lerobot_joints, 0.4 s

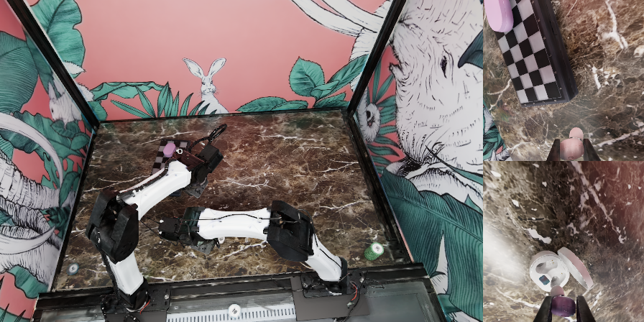R joints 74 124 100 -70 22 11, 169 69 73, 34 -15 -93, 83 -41 37, 19. L joints -37 103 81 -62 -30 -7, 329 152 127, 37 33 -87, -41 -78 -48, 19. Camera -166 -9 986, 56 -4 -83, -7 -100 -1
{"right_j1.pos": 73.8, "right_j2.pos": 123.7, "right_j3.pos": 100.5, "right_j4.pos": -69.6, "right_j5.pos": 21.6, "right_j6.pos": 10.6, "right_grip.pos": 21, "left_j1.pos": -36.8, "left_j2.pos": 103.2, "left_j3.pos": 80.9, "left_j4.pos": -61.8, "left_j5.pos": -30.2, "left_j6.pos": -6.5, "left_grip.pos": 20}

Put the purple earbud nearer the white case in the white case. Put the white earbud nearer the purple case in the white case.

{"right_j1.pos": 71.0, "right_j2.pos": 129.8, "right_j3.pos": 111.2, "right_j4.pos": -77.8, "right_j5.pos": 12.9, "right_j6.pos": -2.7, "right_grip.pos": 16, "left_j1.pos": -33.9, "left_j2.pos": 103.5, "left_j3.pos": 86.7, "left_j4.pos": -68.9, "left_j5.pos": -23.9, "left_j6.pos": 7.8, "left_grip.pos": 16}
